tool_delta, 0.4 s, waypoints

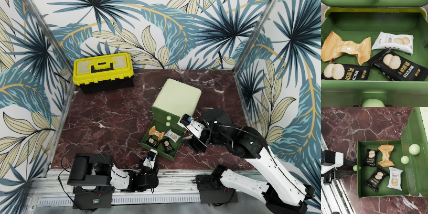R 113 661 256, -59 74 32, 47 -1 88, 58. L -20 917 245, 38 34 86, 91 0 -41, 23. Camera 962, 1 86 51, 100 -1 0

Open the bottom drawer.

R500500500500500500499 L496497494498498501493
